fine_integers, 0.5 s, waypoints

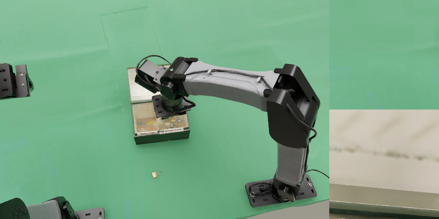R 275 -23 92, 20 -1 -98, 8 -100 3, 27. L 275 356 313, 44 0 -90, 2 -100 1, 92. Camera -97 54 799, 48 -7 -88, -15 -99 0
27531,-2312,9220,31025,1320,3147,2727,27469,35630,31323,30542,414,7101,9200

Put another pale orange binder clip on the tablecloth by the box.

28224,-3684,4290,30181,1529,2959,2744,27460,35617,31343,30535,406,7108,9200
